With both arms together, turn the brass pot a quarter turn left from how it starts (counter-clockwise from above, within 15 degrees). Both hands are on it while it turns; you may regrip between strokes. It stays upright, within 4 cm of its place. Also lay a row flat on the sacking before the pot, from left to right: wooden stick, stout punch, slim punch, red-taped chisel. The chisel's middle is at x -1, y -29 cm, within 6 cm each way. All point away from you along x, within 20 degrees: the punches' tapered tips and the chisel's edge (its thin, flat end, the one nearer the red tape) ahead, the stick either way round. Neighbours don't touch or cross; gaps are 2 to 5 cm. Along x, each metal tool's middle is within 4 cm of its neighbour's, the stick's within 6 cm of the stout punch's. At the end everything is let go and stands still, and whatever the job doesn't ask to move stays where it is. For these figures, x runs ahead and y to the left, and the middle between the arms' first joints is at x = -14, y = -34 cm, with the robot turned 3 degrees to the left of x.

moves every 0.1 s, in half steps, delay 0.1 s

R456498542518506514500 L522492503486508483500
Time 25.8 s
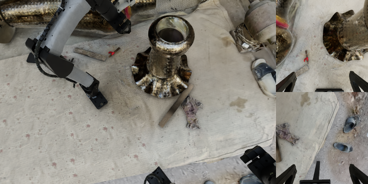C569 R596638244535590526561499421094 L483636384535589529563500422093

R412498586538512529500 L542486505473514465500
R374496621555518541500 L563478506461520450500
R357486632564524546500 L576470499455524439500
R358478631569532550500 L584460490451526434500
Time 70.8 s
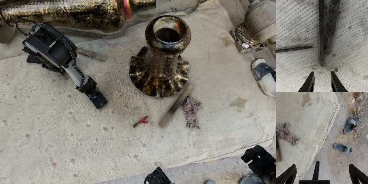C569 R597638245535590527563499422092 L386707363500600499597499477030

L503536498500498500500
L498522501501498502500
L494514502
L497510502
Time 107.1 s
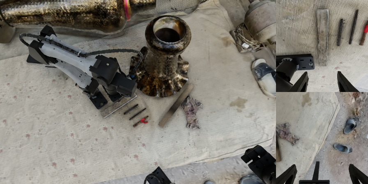C569 R597638245535590527563499422092 L473678316499600501557501418052

done
